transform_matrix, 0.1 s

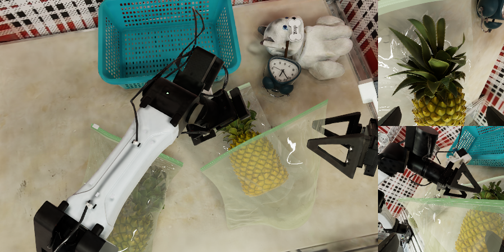R 272 -250 253, 49 82 -28, 49 -53 -70, 95. L 369 -128 118, -2 -58 -82, 13 -81 57, 95. Camera 156 -4 754, 33 -5 -94, -19 -98 -1
right matrix: 0.723 0.485 0.492 0.272 -0.204 -0.530 0.823 -0.250 0.660 -0.696 -0.284 0.253; gripper: 0.095
left matrix: 0.991 0.133 -0.023 0.369 0.096 -0.810 -0.579 -0.128 -0.096 0.571 -0.815 0.118; gripper: 0.095

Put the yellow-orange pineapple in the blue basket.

right matrix: 0.724 0.485 0.491 0.272 -0.204 -0.529 0.824 -0.250 0.660 -0.696 -0.284 0.253
left matrix: 0.991 0.134 -0.014 0.370 0.100 -0.806 -0.584 -0.130 -0.090 0.577 -0.812 0.117
